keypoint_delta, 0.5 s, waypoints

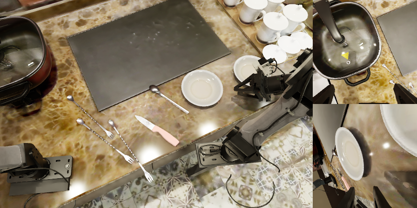R 301 648 340, -71 68 18, 65 74 -18, 30. L -441 398 347, -5 89 45, 100 2 7, 92. Camera 713, 0 91 40, 100 0 0

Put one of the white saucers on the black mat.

R452539512504504502499497503
